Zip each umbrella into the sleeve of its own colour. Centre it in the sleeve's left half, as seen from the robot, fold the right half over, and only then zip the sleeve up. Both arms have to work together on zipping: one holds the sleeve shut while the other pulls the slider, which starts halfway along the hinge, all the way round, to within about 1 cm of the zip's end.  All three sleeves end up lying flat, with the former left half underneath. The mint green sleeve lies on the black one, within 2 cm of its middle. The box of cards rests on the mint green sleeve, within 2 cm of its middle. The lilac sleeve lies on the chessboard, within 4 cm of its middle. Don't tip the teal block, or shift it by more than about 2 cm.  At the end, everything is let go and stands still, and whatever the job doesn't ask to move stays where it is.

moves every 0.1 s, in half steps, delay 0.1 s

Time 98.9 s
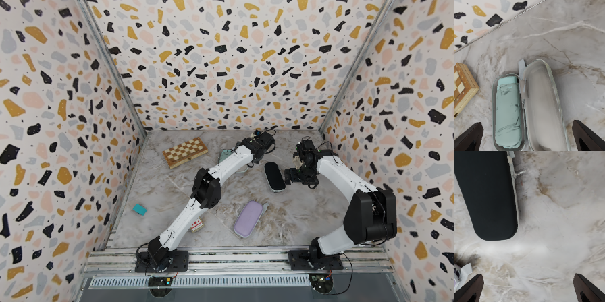C550 R582693361499598518600501502091 L529691408482570569591539484091

L502510503
L502524503501500502500
L502552503501498504500
L504560505504496505500
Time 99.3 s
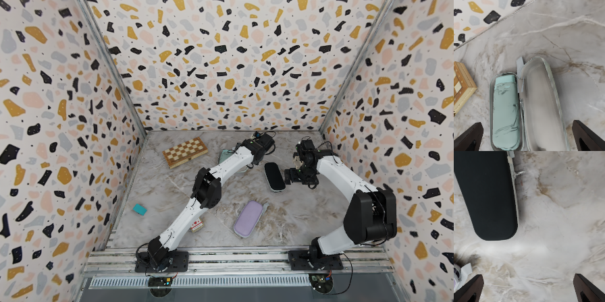C550 R582693361499598518600501502091 L529695408481570569590540484091

L503568508507494505500
L503580508507492505500
L485558510505494503500
L465530510
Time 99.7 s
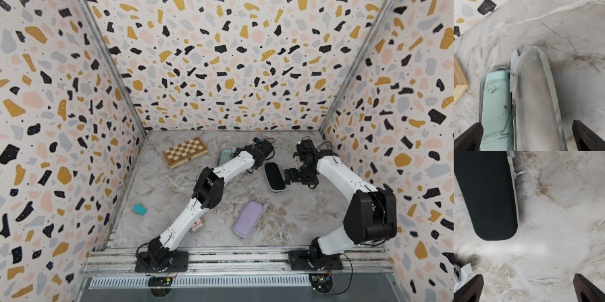C550 R582693361499598518600501502091 L528704408477569569589544486091

L454480513504498489500
L459416522509498475500
L500500500500500500500
L500500500500500500500
